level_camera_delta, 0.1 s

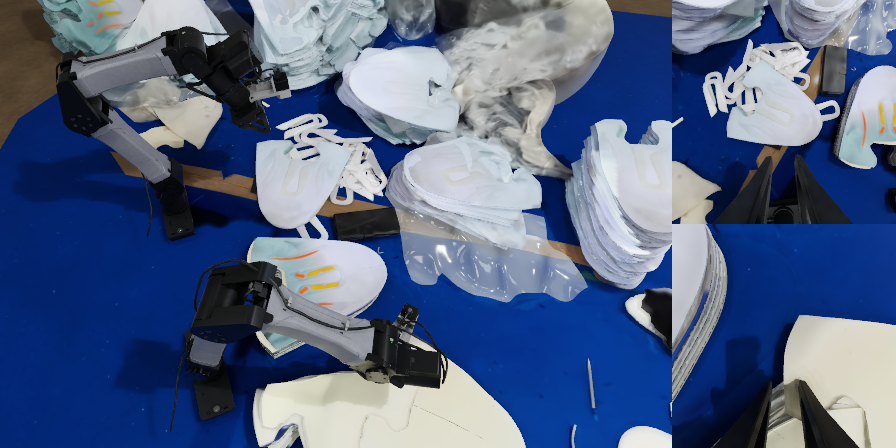R 116 899 287, 19 91 37, 86 2 -50, 30. L -164 704 773, 46 88 12, 26 0 -97, 25. Camera 960, 1 82 57, 100 -1 0

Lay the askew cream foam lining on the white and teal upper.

R501501499499500499500 L500500500500500500501
